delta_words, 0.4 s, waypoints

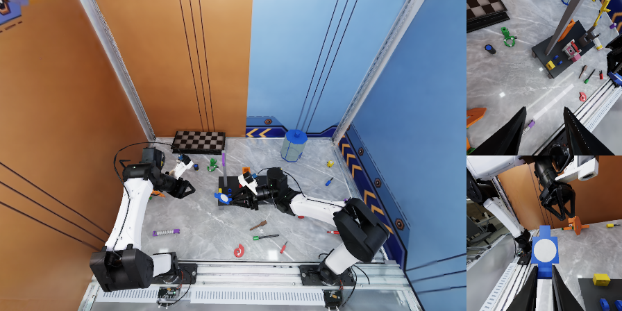R -8 682 346, -98 11 -19, -16 25 96, 19. L -186 668 393, 50 81 30, 77 -26 -58, 55. Camera 897, -1 77 64, 100 1 0

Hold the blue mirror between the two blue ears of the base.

R right 14 down 34 away 10 tipaway 14 cw 3 tipleft 4 close 19 L right 64 up 24 near 23 tipaway 18 cw 28 tipright 15 open 1
